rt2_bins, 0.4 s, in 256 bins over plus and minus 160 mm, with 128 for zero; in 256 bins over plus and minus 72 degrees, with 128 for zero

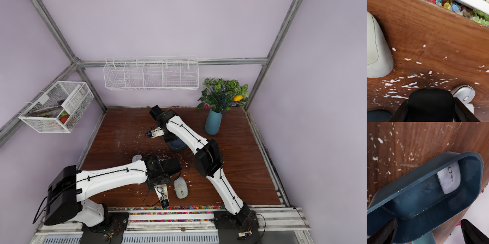R 428 21 117, 38 -1 -93, 89 27 36, 83. L 156 59 79, 14 8 -99, -33 94 3, 55. Camera -46 -59 798, 63 0 -78, -1 -100 0

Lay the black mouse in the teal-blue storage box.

0 96 116 133 127 134 105 14 130 114 135 128 126 123 151
